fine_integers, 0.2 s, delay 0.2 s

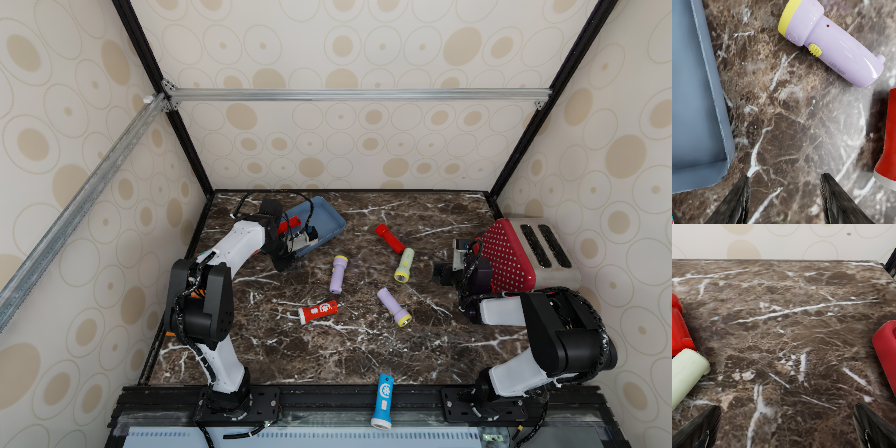R 381 -296 69, 88 -1 -48, 0 -100 2, 93. L 359 189 102, 16 -35 -92, -90 -43 1, 47. Camera -124 68 879, 63 -1 -78, 0 -100 1
38126,-29636,6948,26824,169,15926,9280,35903,18881,10201,24455,-15413,4790,4679

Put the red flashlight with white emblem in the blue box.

38132,-29637,6958,26821,168,15930,9280,29435,16322,10039,24268,-16047,4445,4642
